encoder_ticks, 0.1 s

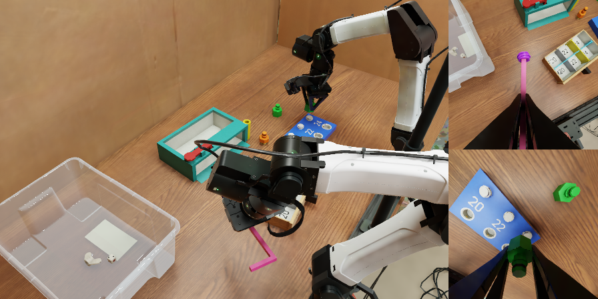R joints -11 105 77 -60 -2 -60, 336 -311 93, 3 2 -100, 76 -65 1, 32. L joints 28 57 55 -69 25 50, 207 278 203, 46 -24 -86, -45 -89 1, 8. Camera -44 666 779, 46 -60 -66, -79 -61 0
1923,3243,2923,1360,2025,1365,32,2365,2691,2674,1263,2335,2617,8

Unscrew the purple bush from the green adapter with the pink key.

1915,3277,2951,1358,2042,1386,0,2365,2691,2674,1263,2337,2617,0
